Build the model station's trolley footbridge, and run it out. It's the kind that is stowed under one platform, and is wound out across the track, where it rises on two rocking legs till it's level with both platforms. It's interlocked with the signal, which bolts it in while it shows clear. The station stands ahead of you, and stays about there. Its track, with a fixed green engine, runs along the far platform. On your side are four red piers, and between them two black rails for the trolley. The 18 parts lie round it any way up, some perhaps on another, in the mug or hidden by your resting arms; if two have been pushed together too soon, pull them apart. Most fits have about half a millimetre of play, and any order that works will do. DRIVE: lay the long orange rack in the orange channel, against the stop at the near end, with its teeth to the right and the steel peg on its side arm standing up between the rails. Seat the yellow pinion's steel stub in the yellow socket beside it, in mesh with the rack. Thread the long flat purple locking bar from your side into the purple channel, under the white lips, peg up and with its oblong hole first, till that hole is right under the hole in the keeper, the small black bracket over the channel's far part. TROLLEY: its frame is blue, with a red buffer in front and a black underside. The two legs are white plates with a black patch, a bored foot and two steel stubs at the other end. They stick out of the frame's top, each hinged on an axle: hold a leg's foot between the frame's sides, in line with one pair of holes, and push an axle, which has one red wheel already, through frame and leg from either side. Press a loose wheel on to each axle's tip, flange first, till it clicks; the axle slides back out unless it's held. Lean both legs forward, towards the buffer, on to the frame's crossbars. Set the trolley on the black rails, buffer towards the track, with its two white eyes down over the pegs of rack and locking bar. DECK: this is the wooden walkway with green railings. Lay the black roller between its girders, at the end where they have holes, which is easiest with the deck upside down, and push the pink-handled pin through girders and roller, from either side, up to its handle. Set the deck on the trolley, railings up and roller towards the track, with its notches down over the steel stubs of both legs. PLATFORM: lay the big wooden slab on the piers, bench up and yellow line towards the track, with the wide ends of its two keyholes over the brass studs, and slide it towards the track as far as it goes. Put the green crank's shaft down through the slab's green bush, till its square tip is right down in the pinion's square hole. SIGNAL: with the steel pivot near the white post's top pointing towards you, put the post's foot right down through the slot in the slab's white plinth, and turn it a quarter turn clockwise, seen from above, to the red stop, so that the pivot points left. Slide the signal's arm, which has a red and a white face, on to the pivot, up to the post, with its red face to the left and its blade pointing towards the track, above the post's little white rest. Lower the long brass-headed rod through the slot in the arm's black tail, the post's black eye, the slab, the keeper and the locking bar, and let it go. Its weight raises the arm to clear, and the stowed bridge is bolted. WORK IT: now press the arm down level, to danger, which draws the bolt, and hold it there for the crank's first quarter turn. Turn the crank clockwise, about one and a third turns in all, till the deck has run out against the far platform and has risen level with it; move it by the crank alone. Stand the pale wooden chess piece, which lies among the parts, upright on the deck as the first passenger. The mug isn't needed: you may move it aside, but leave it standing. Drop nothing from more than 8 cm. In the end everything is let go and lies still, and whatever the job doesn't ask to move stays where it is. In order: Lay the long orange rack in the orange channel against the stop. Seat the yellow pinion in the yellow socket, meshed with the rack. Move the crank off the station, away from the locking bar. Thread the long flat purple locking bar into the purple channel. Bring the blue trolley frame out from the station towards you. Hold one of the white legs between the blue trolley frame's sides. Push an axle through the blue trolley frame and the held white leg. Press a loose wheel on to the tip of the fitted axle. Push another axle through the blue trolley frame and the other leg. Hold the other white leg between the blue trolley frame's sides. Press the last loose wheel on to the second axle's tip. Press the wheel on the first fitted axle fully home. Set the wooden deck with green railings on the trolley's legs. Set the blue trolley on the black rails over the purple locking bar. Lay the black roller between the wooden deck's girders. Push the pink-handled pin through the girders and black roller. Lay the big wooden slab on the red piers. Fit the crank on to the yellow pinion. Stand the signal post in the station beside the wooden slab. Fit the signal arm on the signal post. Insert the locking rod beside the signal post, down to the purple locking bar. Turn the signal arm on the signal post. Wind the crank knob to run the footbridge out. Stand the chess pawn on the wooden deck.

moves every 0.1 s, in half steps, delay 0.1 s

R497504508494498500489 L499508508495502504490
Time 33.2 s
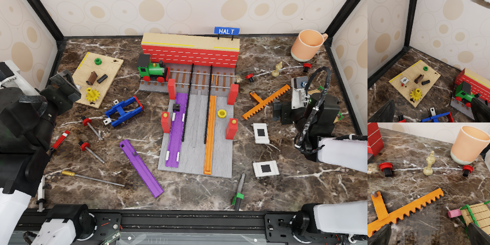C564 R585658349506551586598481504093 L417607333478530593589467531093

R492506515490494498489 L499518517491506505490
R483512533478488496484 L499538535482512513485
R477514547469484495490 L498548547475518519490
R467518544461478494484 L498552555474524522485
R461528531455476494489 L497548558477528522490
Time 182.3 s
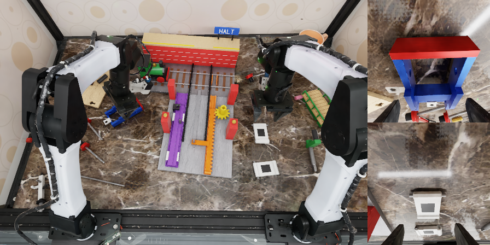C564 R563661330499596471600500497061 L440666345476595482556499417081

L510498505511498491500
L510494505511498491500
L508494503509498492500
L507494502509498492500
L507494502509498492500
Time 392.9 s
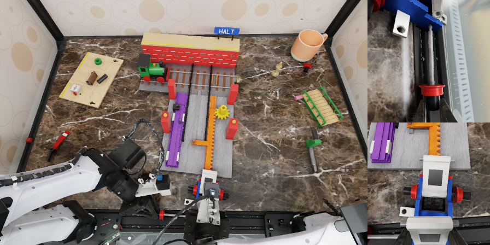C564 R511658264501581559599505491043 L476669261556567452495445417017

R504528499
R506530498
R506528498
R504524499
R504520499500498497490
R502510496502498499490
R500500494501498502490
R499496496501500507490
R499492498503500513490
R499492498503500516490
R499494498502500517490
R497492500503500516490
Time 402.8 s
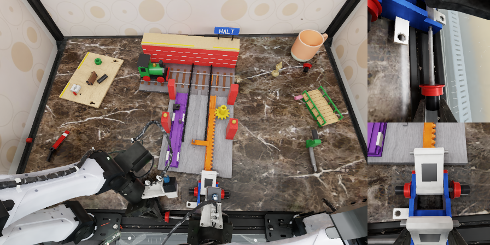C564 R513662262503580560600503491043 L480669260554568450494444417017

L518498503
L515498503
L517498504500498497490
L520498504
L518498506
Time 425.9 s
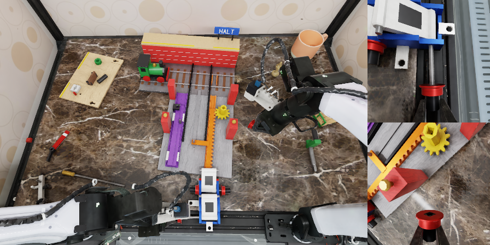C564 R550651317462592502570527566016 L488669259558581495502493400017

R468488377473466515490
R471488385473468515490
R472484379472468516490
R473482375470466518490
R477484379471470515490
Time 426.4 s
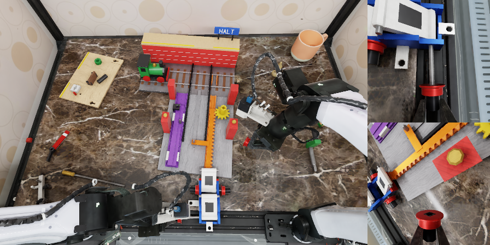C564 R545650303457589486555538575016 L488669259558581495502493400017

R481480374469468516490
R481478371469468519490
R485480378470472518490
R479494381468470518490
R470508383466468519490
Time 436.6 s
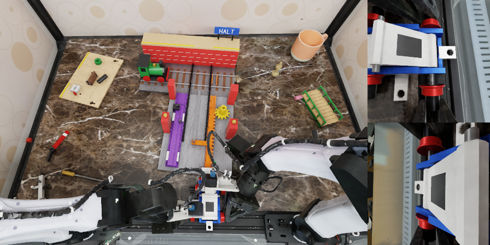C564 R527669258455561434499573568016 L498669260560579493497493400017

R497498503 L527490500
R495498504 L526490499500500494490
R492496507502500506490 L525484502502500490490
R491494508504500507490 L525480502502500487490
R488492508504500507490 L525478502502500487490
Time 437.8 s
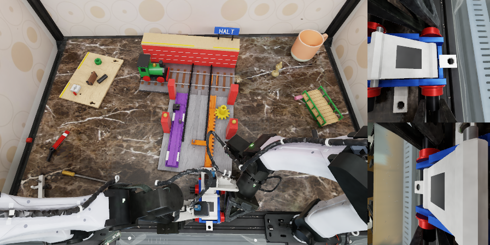C564 R527669258456561434500574568016 L501669260560580493498493400017

R463484524510502523490 L563432506505502466490
R460482524509502526490 L569426506505502464490
R457478527511502528490 L575420507506502461490
R453476528512502529490 L579414508506502458490
R451474529512502532490 L583410507506502455490
R451474529512502532490 L583410507506502455490
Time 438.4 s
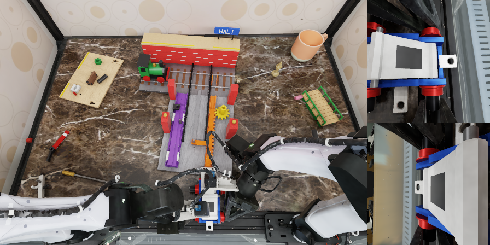C564 R527669258456561434500574568016 L501669260560580493498493400017

R448472532513502534490 L586406508508502454490
R447472533513502534490 L589400508508502451490
R444470536513502536490 L593396509508502448490
R442468537514502538490 L596392510507502447490
R442468537514502538490 L596392510507502447490
R442468537514502538490 L594392508507502447490
R442468537514502538490 L594392508507502447490
R442468537514502538490 L594392508507504447490
R442468537514502538490 L596392510507504447490
R442468537514502538490 L594392508507504447490
R442468537514502538490 L596392510507502447490
R442468537514502538490 L596392510507502447490
R442468537514502538490 L596392510507504447490
R442468537514502538490 L594392508507504447490
R452476531512502529490 L579414508506502458490
R464482526508502522490 L562436507504502468490
R473486518507502518490 L546454505503502476490
R484492512505500512490 L531470505501500483490
R487494509504500510490 L524478503502500487490
R492496507502500506490 L515486503501500492490
R491496508504500507490 L515486503502500490490
R491496508504500507490 L517486504502500490490
R491496508504500507516 L517486504502500490516
R491496508504500507516 L517486504502500490516
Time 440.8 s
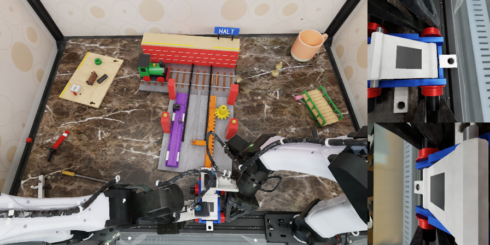C564 R527669258457561434500574568017 L501669260560580493498493400018

R491496508504500507514 L515486503502500490514
R498498504 L497504500
R504502499 L480518496498500510500
R506502498 L476524494498500513500
R510496499 L469520495496500514500
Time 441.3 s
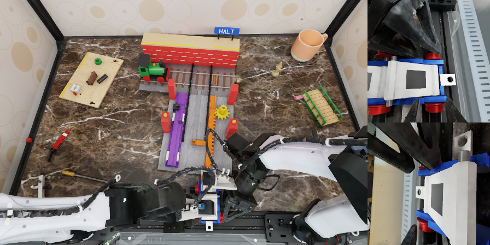C564 R525669259454560435497573569030 L507664261567574494497495400031

R514490501 L464514495497500515500
R523478509499498496500 L452502497496500517500
R530468513498498491500 L439494497496500520500
R537466521505500493500 L437498507494500518500
R541472520509500492500 L435510517494500518500
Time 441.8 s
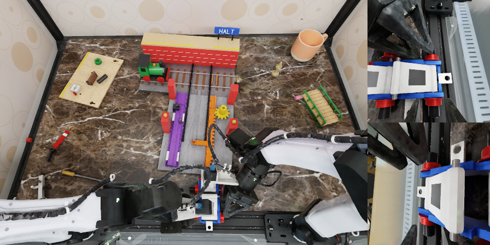C564 R525665264451559436496572570030 L505658261570572495498495400031

R545484524517504496500 L441530530493502514500
R540494531526506499500 L449540533492504509500
R537502537530508501500 L456544535491506505500
R535508531530508501500 L461544526491508502500
R531514521524506497500 L469540511491510502500
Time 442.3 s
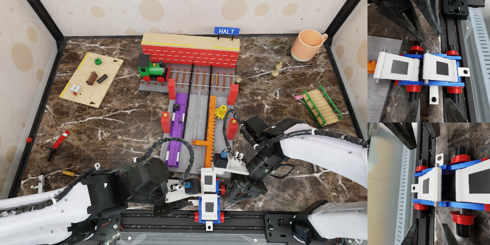C564 R529660272442565451498560580030 L500658273572569499503495400031

R526516517521504497500 L473536502493512501500
R523516517519502497500 L475536498493512501500
R522516516517504496500 L473536500491508502500
R520516511515504495500 L475536495490508504500
R521514509515502495500 L475534493491508505500
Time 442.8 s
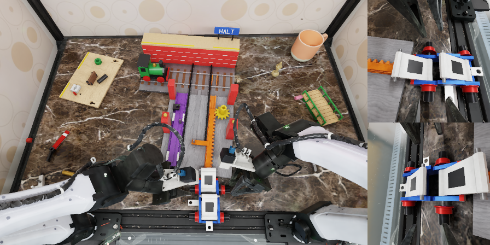C564 R531661277438568461499550587030 L500658279576565498501495400031

R519514510512502495500 L474536491490508506500
R519514510512504495500 L474536491490506506500
R519516507510504494500 L472538490490506506500
R518516500508502493500 L474536483488506508500
R516516497506500492500 L473536478488506510500
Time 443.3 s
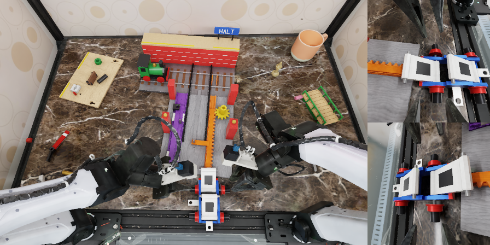C564 R531661280435569467501544590030 L500658282579562498500496400031

R516516494502500490500 L472536474488506510500
R516514494502500490500 L472538474489504512500
R515514493501500492500 L473538475488504513500
R515514493501500492500 L473538475488504513500
R515514493501500492500 L473538475488504513500
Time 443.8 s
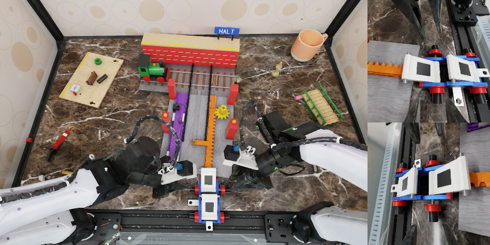C564 R531661280435569467500543590030 L500658282579561497500495400031

R515514493501500492500 L473538475488504513500
R516514491499500490500 L473536475488504513500
R513512494501500492500 L473536475488504513500
R510508496500500494500 L473536475488504513500
R509506495 L473536475488504513500
R507506496 L473536475488504513500
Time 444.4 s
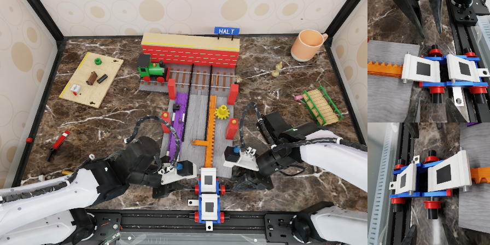C564 R533662279437570468501543590030 L500658281579561497499495400031

R506504495 L473536478489502512500
R506504495 L477530483491502511500
R506504495 L485518489494500508500
R506504495 L493508495
R506504495 L493506495
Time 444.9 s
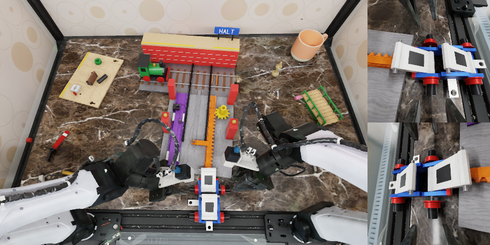C564 R533662279437570468501542591030 L498662279576564493498491400031

R506504495 L495504497
R506504495 L497504497
R505502496 L497504497
R503502497 L497502497
L497502497
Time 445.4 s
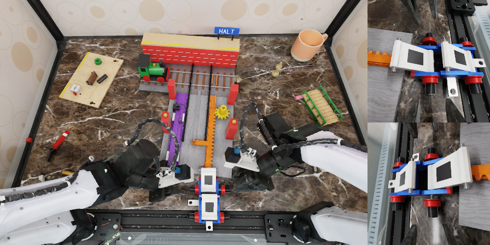C564 R533662279437571468501542591030 L497663279576565493499491400031

L497502497
L497502497
R500506497 L499508498
R499510496 L502512499500500500500
R495522494 L508522501
R489528496 L513526502500498497500
R489526499501502502500 L514520504
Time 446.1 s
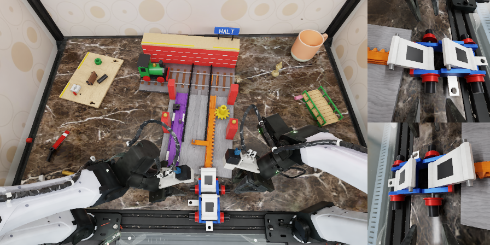C564 R534665278438571468502543590030 L497666279575566492499489401031

R486522502 L517510504502498493500
R484518503 L521504503503498492500
R481516503 L521506503503498495500
R481516503 L520510501503498495500
R483516502 L520508504505496496500
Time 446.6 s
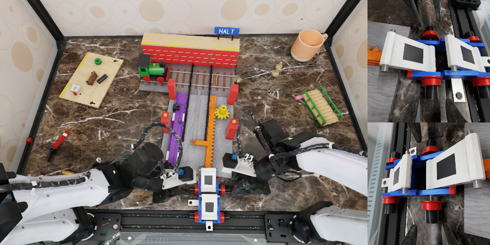C564 R532668277438572468501541591030 L500669278576565491498489401031

R482514500 L518508506503496497500
R486510502 L512504505
R489506502 L511500506
R491504505 L508496506503496497500
R493504501 L507498505
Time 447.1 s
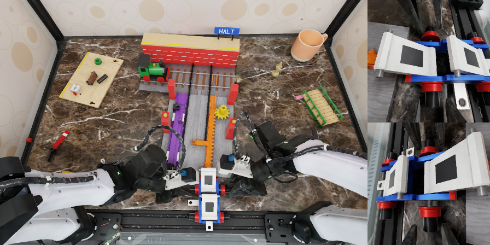C564 R530670277437572469502541591030 L501670278576564492498489401031

R493502501 L507498505
R494502500 L505500503
R494502500 L505500503
R494502500 L504500505
R494502500 L503500503
R494502500 L503500503
R494502500 L503502503
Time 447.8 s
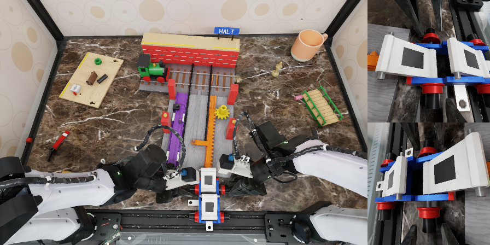C564 R530670277437572469502541591030 L501670279577564492499490401031

R496500501 L503500503
L503500503
L503502503
L503502503
L503500503
L503500503
L503502503
L503502503
L503502503
L503500503
L503502503
hold
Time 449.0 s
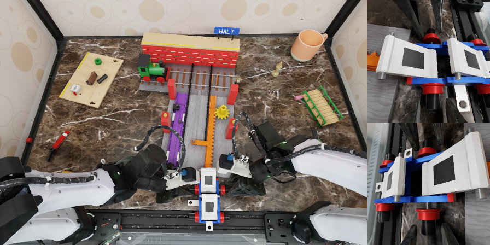C564 R530670277437571469502542591030 L502670279577564493499490401031

hold
hold
R500500500500500500469 L503502500502498499468
R500500500500500500469 L501502502500498500468
R500500500500500500483 L501500502500498500484
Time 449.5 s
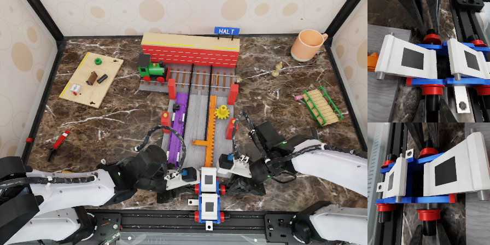C564 R530670277437571469502542591017 L502670279577563493499490400017

R500500500500500500483 L500500503501498502484
R500500500500500500483 L500500503501498502484
L500500503
L501500502
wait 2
R496498501501502502490 L501498502500500500490
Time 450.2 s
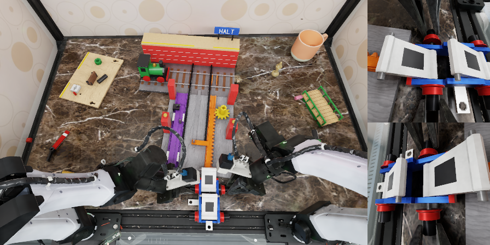C564 R530670277437571469503542591017 L502670279577563493499490400017

R490496501 L504494502502500499490
R486494502501504504490 L506490500
R486492502502504506490 L507488502502500496490
R485490505504504507490 L513482502503502492490
R487486506505502509490 L517476504505502490490
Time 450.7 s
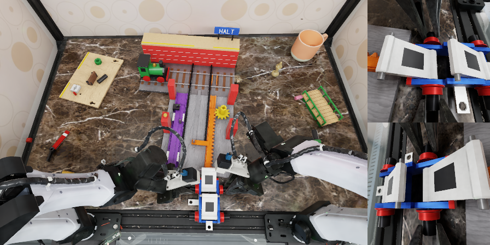C564 R528670277436571469504543590017 L502670279577563494499491400017

R488486505505500509490 L518474506505502490490
R484482509506498510490 L522468504505504488490
R479480510508498512490 L527462506508504485490
R476478513509498516490 L532456507508506482490
R478478514509498516490 L532456507508506482490
R473476515510496518490 L536450508510506481490
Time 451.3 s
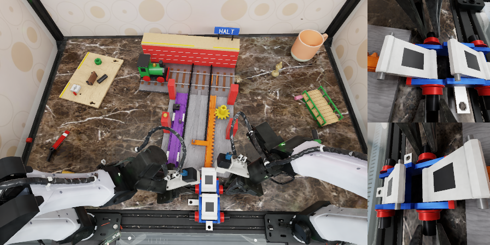C564 R528670277436571469505544590017 L502670279577563494499491400017

R469472516511496519490 L542444509512506477490
R468470518514494522490 L546436510512508474490
R468470518514494522490 L546436510512508474490
R463466519514494525490 L550430512513508473490
R459462520515494527490 L556424512515510468490
R456458522516494528490 L559418513517510467490
R456458522516494528490 L559416513517510467490
R454454524516492531490 L563412514517510464490
R451452526518492532490 L566408515518510463490
R450448528517492535490 L570402513520512462490
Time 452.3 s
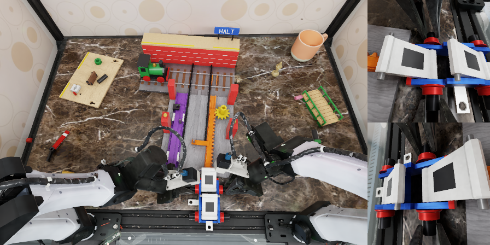C564 R528670277437571470505543590017 L502670279577564494499491400017

R450448528517492535490 L570402513518512460490
R450448528517492535490 L568402515518512460490
R448450529517492535490 L568402515518512460490
R448450529517492535490 L568402515518512460490
R448450529517492535490 L568402515518512460490
R448450529517492535490 L568402515520512459490
R448450529517492535490 L568402515518512460490
R448450529517492535490 L568402515520512459490
R448450529517492535490 L568402515518512460490
R448450529517492535490 L568402515520512459490
R448450529517492535490 L568402515520512459490
R462462523514494528490 L553426512515508468490
R475474517510496521490 L538448510510506478490
R481480511507498515490 L528462508507504483490
R488486508505498512490 L518474506505502488490
R491490505505498509490 L514480504503502492490
R494492502504500507490 L508486503502502493490
R494492502504500507490 L510486502502502493490
R494492502504500507490 L510486502502502493490
R494492502504500507515 L510486502502502493516
R494492502504500507515 L510486502502502493516
R494492502502500506513 L510486502502502493514
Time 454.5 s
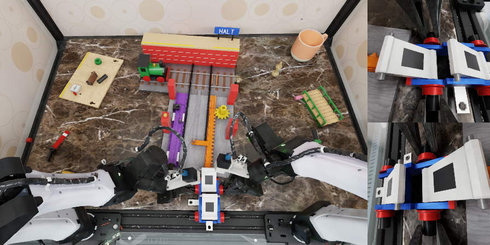C564 R528669277435570470504543590030 L502669279577563494499491400031

L506490500
R504504499 L504492499
R506504498 L502494499
R513498499 L494490500
R518492500 L486484499498500501500
R528476502498500494500 L472470498
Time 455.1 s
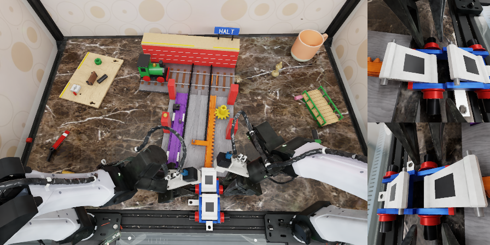C564 R527668278433569471503542591031 L503668279579561494498492400031

R535462504498498491500 L459464496497500505500
R536446508498498491505 L456460498495498510505
R535442507498498491505 L456464495491500514505
R541452523498506489513 L472476492482496519512
R547462539500514484511 L482488492476490524510
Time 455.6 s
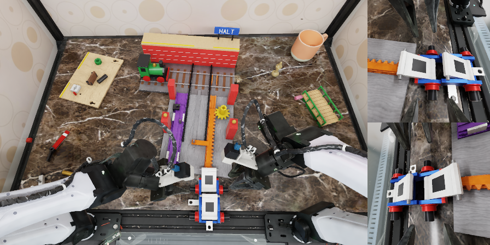C564 R531658283432569475506540591040 L499657280579561496501492400040

R539480530497510484506 L485504489477492522505
R541492538500512482511 L489512491476486524510
R546500547500518479511 L493518492476482524510
R554500562503522479506 L499516493474480525506
R559498571504526478511 L502514499475476527510
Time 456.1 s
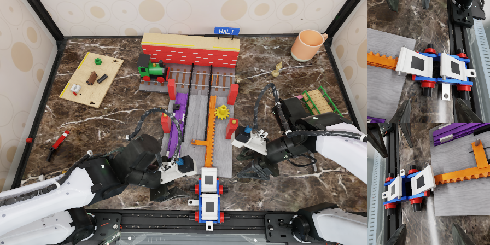C564 R537653293432572486520537591056 L499656279573568492509480403055

R563500570503526476511 L503512500475474527509
R565502566502526477506 L503512500478474527505
R571500563500528476511 L500514500478472527510
R574500561500528476511 L500514500480472528510
R577500558499530477507 L499514498480472528506
